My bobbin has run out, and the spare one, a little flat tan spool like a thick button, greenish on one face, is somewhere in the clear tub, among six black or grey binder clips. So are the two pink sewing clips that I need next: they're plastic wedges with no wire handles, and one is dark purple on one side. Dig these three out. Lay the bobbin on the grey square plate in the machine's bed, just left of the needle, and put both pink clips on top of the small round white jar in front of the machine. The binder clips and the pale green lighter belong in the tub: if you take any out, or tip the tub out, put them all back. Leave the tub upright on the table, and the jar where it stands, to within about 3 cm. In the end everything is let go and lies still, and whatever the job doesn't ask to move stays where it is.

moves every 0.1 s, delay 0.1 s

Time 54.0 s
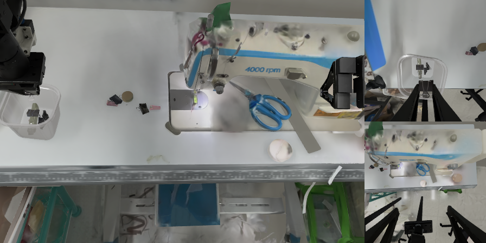C559 R573594323499588547600500502093 L434648352500599512600500502026

L506556500496504499490
L505539504
L504524508503502499490
L504511511504502499490
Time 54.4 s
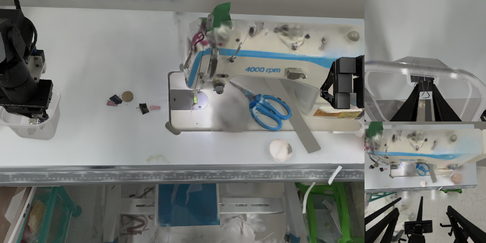C559 R573594323499588547600500502093 L435662349500600506600500499025

L504511508503502499490
L504510506502501499514
L503509504501501499509
L504477509510501500506
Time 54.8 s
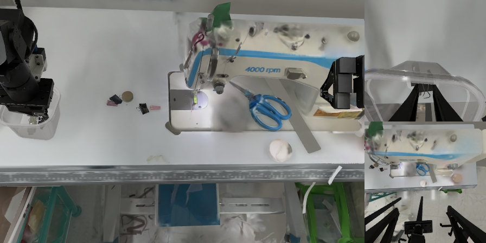C559 R573594323499588547600500502093 L435663350501600508600500498036

L503445515519501500500
L509425516525503500500
L515411517530505501500
L546433524524517501505
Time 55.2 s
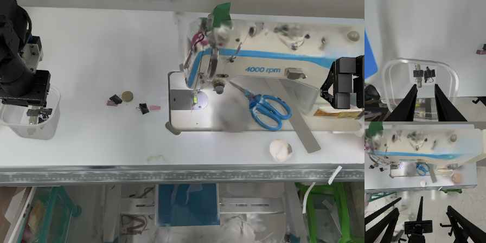C559 R573594323499588547600500502093 L436646353500597525600501497034

L572463531516528502505
L587492536510535503510
L587506537508537504507
L564530529500536503500
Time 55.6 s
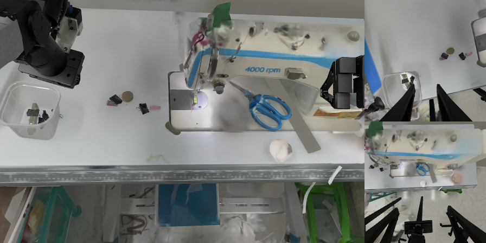C559 R573594323499588547600500502093 L461640359507594534594505465045

L547546524494536502500
L525550517491526501500
L514547507491518501500
L509527502495511499500
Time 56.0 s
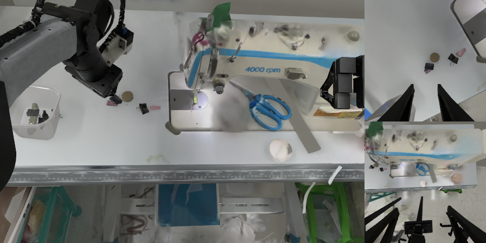C559 R573594323499588547600500502093 L471659363511597520580503441045

L508509505499507498500
L508498508502505497500
L508496508502503497500
L508497507502502497500
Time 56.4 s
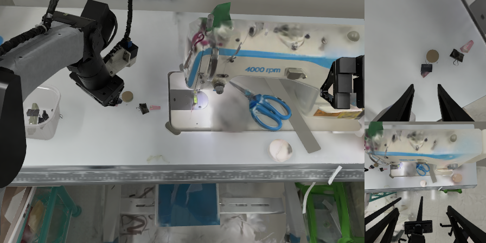C559 R573594323499588547600500502093 L471661362511598517577502437045

L507498507502502497500
L507498507502502497500
L507498507502502497500
L506498507502501497500
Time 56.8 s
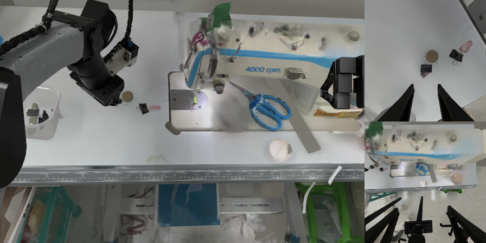C559 R573594323499588547600500502093 L472661362512598517577502436045

L504498506
L503499504
L502499502
hold
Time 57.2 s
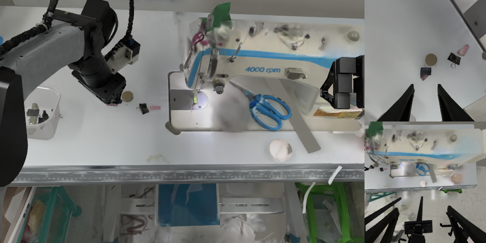C559 R573594323499588547600500502093 L473661364514597518576501436045

hold
hold
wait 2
L505510508
L511520516498500500500
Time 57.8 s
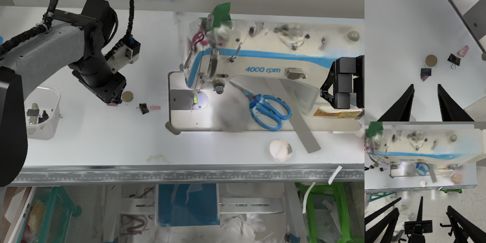C559 R573594323499588547600500502093 L473661364514597519576501436045

L509526513497500501500
L505527503495500501500
L501517493495500501500
L500507495497499501500
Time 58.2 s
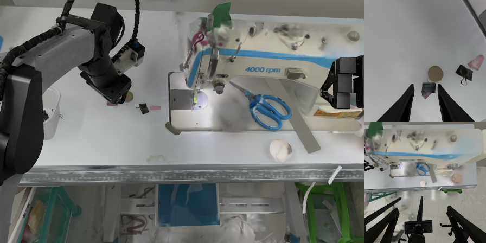C559 R573594323499588547600500502093 L475669368514598516576500435045

L500503496
L500503496
L500503496
L500502496
L500503496
L500503496
L500502496
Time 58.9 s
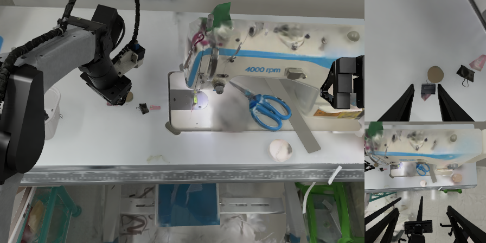C559 R573594323499588547600500502093 L475670368514598515576499435045

L500502497
L499501498
hold
hold
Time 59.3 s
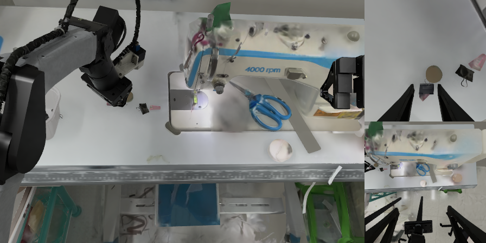C559 R573594323499588547600500502093 L475670367513598514577499436045

hold
hold
R482506507505492498489 L499500500500500500470
R464513513510484497489 L499500500500500500470
R442533517510474496476 L500471505507500498469
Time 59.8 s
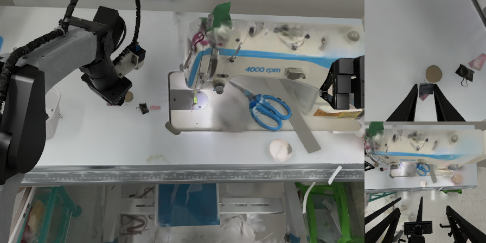C559 R568598323496588547600499509083 L475670367513598514577499436025

R433545520509470496482 L501441510514499497475
R430553522508469496474 L495415510519494496476
R430556524508469496482 L489394510523490495476
R429553524509468496473 L462409488516477498490
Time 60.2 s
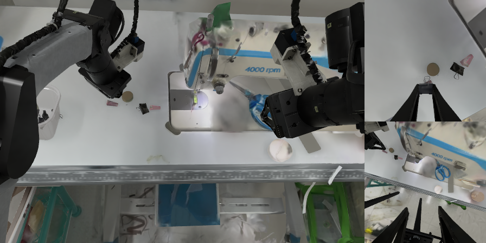C559 R545617325482588544590497543049 L475655369515596525579504438025

R427551526509467496482 L438437464506466500490
R423540535510465497489 L416479448489464502490
R419530543511463498500 L409503445477468503490
R417522549512462499500 L416512457478473502490
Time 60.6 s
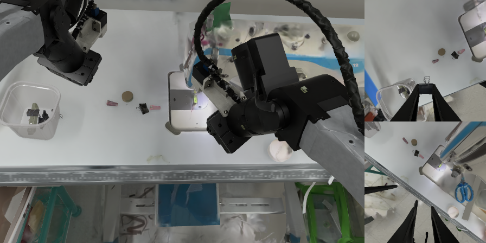C559 R522636331472589536569492572030 L454641358506596527594503466025

R414514553512461500500 L426514463481477501490
R422512550510464500500 L456530479490487500490
R433516544507468500500 L481547493496495500490
R450519534503474499500 L498556493496500500490
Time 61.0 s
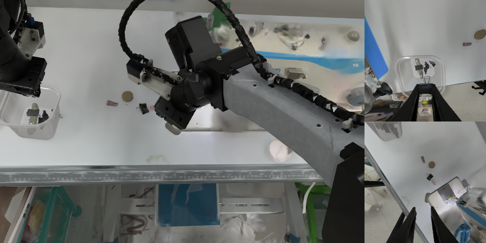C559 R498643348462588530539486591030 L435649349501599512599500485025

R461521527500479498500 L503552495496501499490
R469519521499482498500 L502533500
R474518516498484498500 L501519504
R478518511497486498500 L501508506504500500490
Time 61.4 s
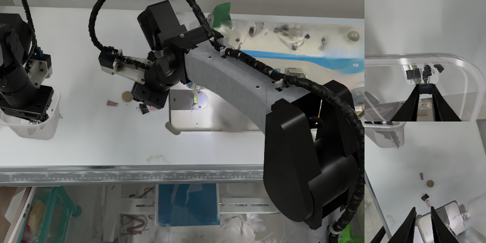C559 R488649359459588526523483596030 L435663346502600506599499485025

R480517509496487498500 L501505505503500500490
R482517507496488498500 L501504502502500500514
R483517505496489498500 L501503500501500500509
R485517502495490498500 L501480502507500500508
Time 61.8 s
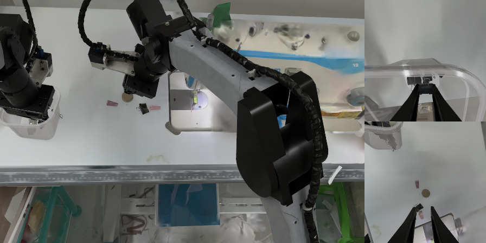C559 R483652365458588522514482597030 L435663348502600508599500485035

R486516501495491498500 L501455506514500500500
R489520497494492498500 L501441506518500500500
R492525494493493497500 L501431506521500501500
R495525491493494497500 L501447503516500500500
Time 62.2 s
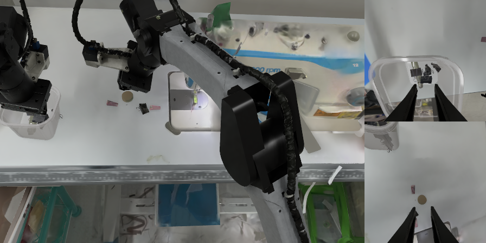C559 R480655369459589519509483598030 L435651350501598521599502485034

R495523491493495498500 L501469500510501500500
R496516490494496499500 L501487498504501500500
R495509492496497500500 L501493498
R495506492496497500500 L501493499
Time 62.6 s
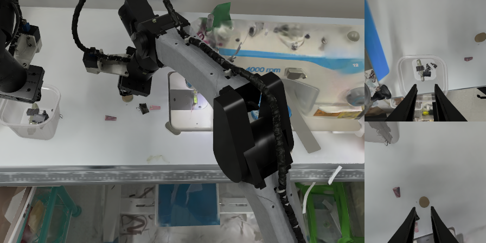C559 R480659368460590516507486599030 L435645350501596527599503485034

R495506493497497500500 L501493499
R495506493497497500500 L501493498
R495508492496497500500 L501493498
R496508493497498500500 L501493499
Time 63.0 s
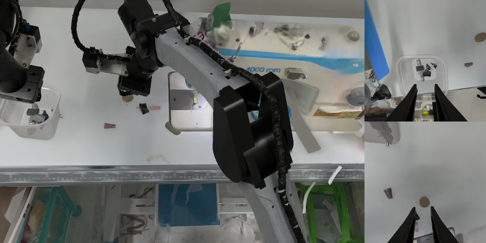C559 R480659368460591515506486599030 L435645350501596526599503485034

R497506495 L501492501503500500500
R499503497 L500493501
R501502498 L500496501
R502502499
